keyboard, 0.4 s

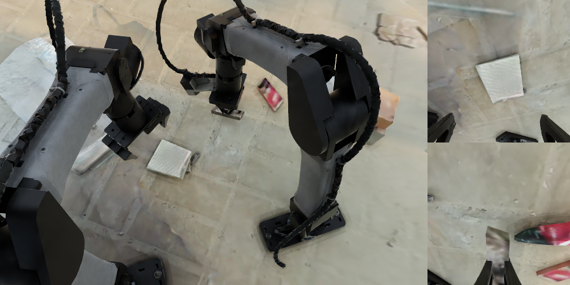R 45 624 349, 3 99 -14, 30 13 95, 14. L -138 572 243, 15 99 -4, 63 -7 78, 93. Camera 697, 2 92 38, 100 -2 0

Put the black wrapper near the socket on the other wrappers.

R> d28 r1 w33 i2 e11 x14 L> d17 f36 s6 k3 q8 l2
